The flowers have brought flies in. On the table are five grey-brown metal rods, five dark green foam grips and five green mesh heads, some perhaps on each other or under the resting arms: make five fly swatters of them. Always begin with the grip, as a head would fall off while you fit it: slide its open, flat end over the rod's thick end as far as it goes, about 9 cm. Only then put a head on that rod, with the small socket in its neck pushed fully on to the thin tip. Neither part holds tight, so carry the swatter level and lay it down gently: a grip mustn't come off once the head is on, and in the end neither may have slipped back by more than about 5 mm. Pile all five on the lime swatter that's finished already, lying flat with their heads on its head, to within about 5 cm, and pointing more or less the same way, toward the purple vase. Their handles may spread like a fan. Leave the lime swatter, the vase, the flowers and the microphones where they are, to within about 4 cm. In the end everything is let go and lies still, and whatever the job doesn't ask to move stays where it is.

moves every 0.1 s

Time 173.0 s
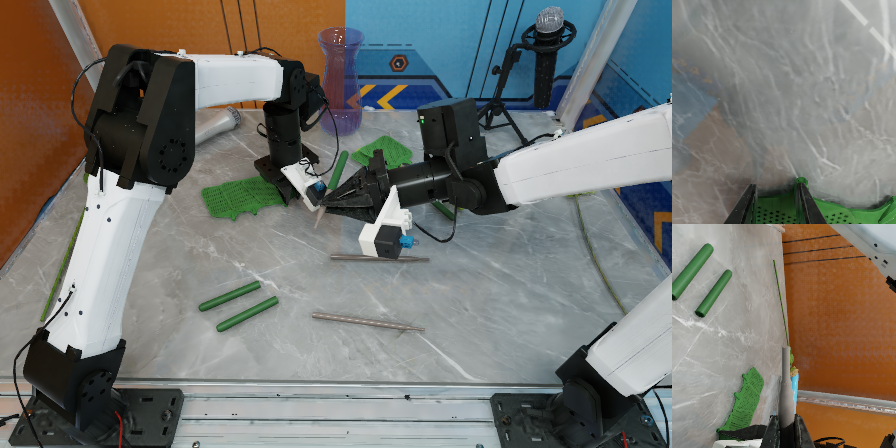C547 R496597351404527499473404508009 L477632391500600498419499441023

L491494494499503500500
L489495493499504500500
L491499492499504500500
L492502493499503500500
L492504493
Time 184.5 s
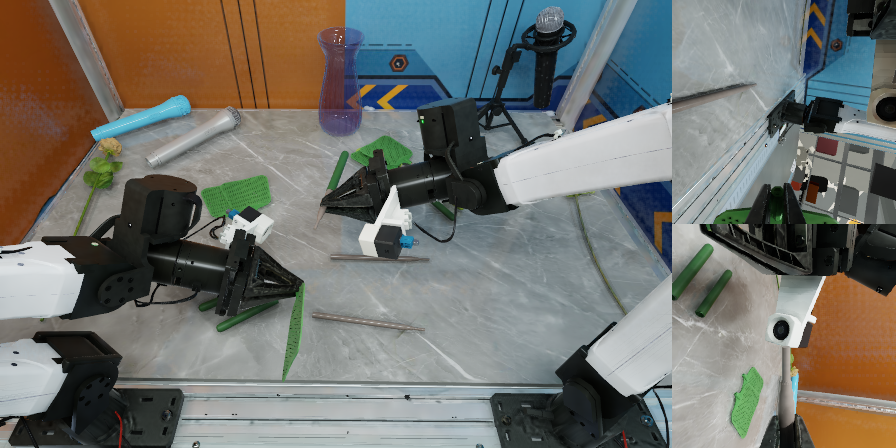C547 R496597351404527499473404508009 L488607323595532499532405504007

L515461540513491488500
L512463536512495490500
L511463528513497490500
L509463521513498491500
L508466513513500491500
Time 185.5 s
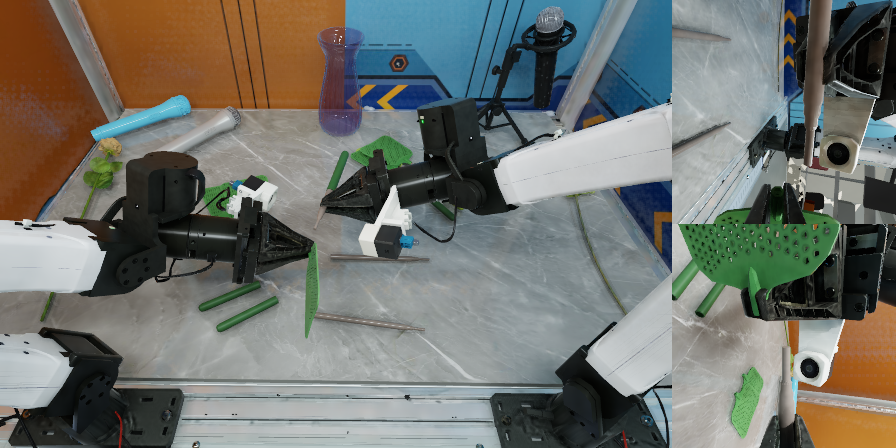C547 R496597351404527499473404508009 L491600333597525507525403499007

L502489502504500497500
L501495501
L501498500
hold
hold
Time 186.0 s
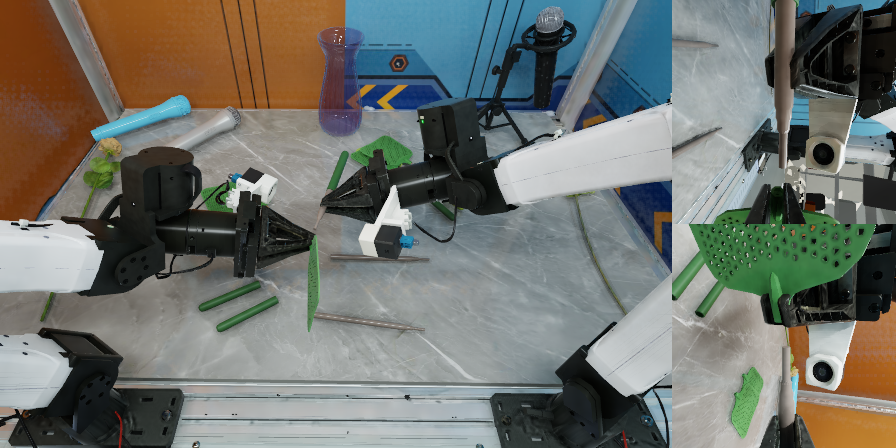C547 R496597351404527499473404508009 L492597334597521508522403495007

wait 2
L501500501501500500500
L503498502
L503499504
L503500506
L502503506
L502504506
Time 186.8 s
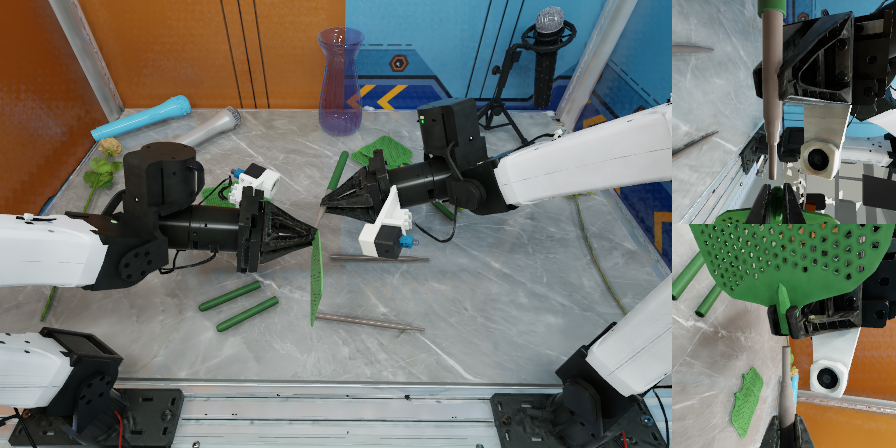C547 R496597351404527499473404508009 L493596335597521508521402495007

L502503506
L502502506
L501502506
L501502505
L500503505
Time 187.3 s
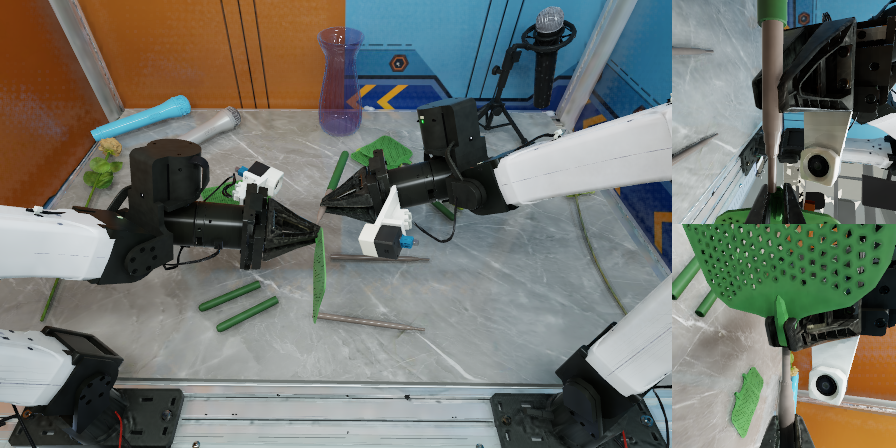C547 R496597351404527499473404508009 L494596336597521507521402495007

L499502505
L499502505
L499502504
L499502504
L499502504
L499502504
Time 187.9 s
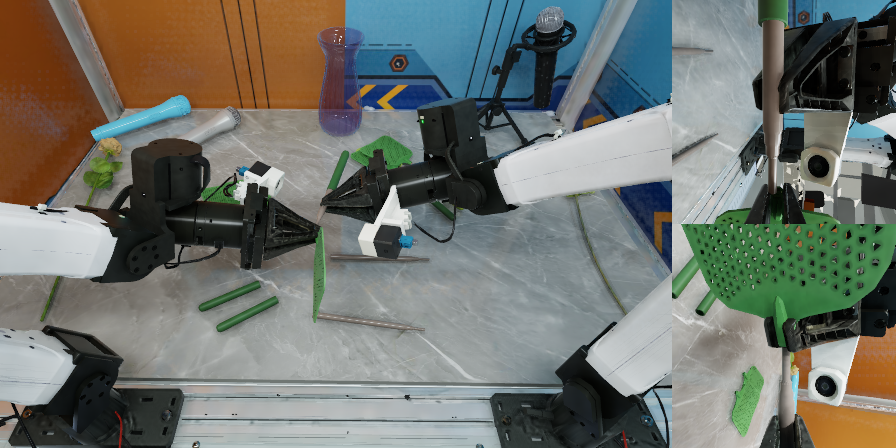C547 R496597351404527500473404508009 L494596337598521506521402495007

L499501503
L499501503
L499501502
L499501502
L499501502
L499501502
L499501502
L500501502
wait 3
L498501502
L497501502
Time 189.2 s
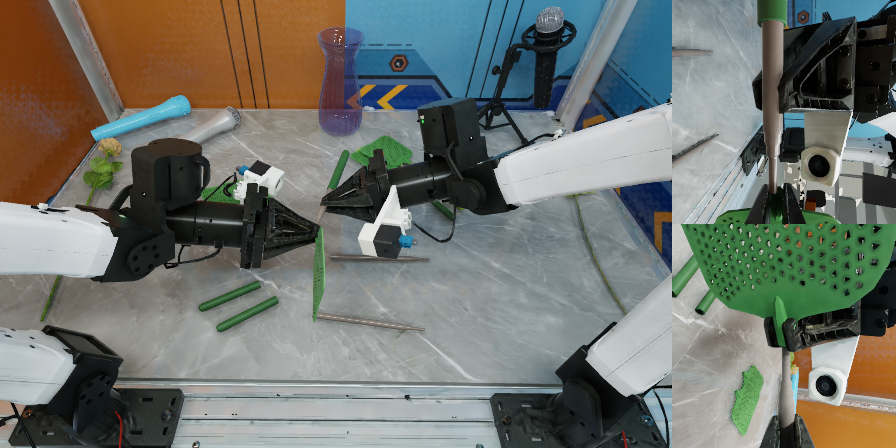C547 R496597351404527500473404508009 L494596337598521507521402494007

L496501502
L496501499
L496501498
L495501498
L496502498
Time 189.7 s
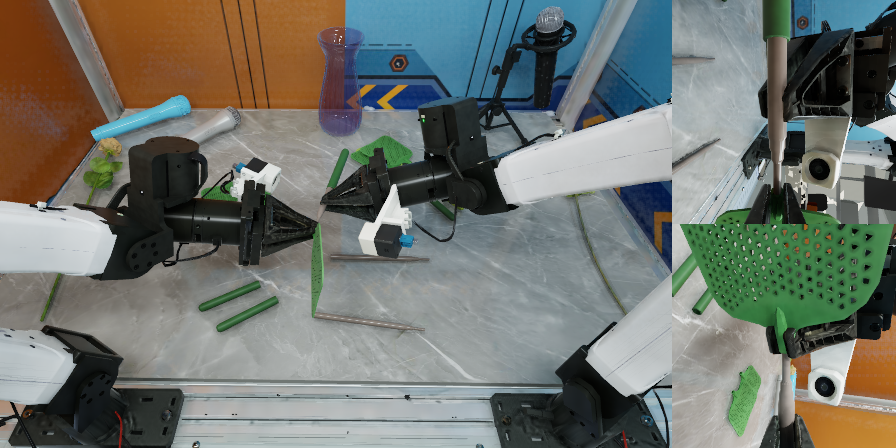C547 R495596351403526499474404507009 L493596338598521508521402493007

R501502500 L496502498
R501502500 L497502498498508501500
R501502499 L497502499496516502500
R501502499 L498502499494523502500
R500502498 L499502497494527502500
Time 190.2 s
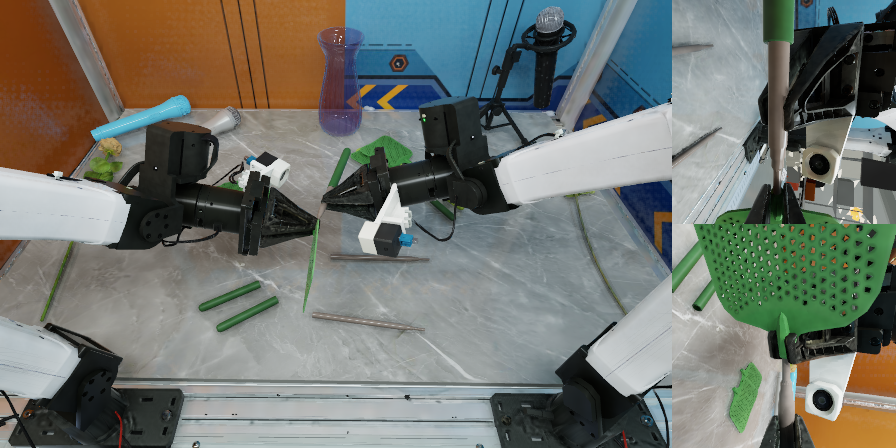C547 R496596352404527501473404507009 L493596340597523493522403494007

R500502497 L498501494496520500500
R499501496 L497501490498513499500
R498500495 L496500487499507498500
R499500498 L496500489497505498500
L497499491497503499500
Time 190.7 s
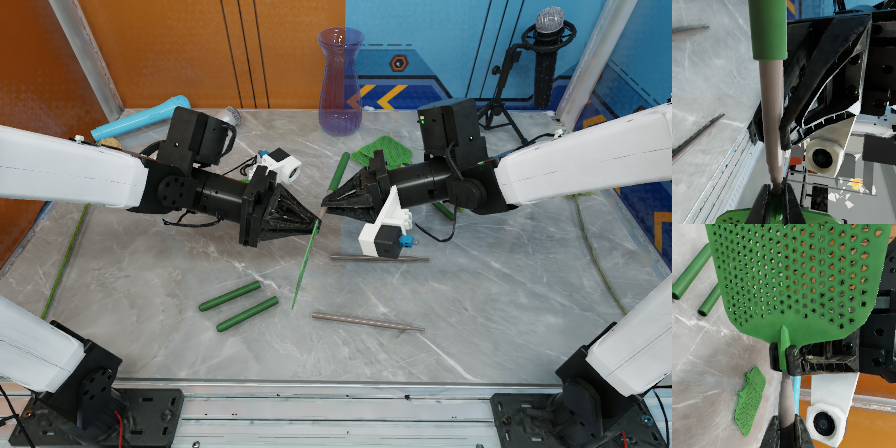C547 R496597351404528499473404509009 L493597340595524482523403491007

R500498501 L497499492497503499500
R501498502 L497499493497502499500
R501499503 L498499494497502499500
R501499502 L498499496
R501499503 L499499497
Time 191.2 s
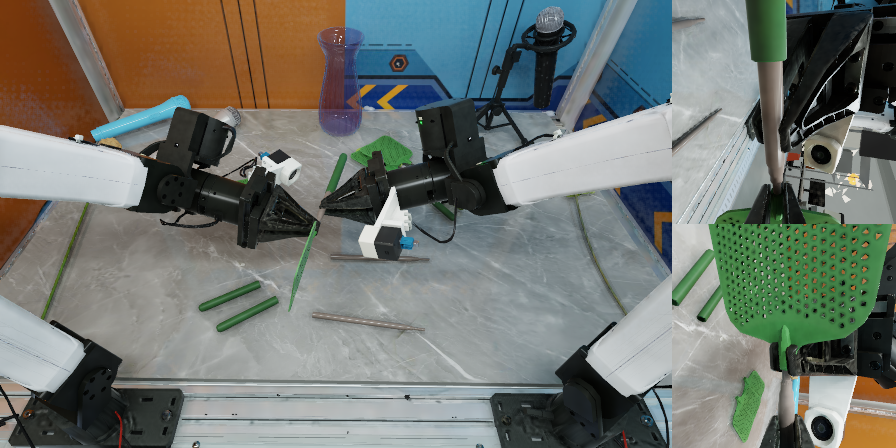C547 R495597350404527497473404509009 L493596339595523480522403492007

R501499503 L499500497
R501500504 L499500498
R501500504 L499500498
R501500504 L499500498
R501500504 L499500498
R501500504
R501501504
R501501504
R501501504 L502500502498503500500
R501501503 L505500505498505500500
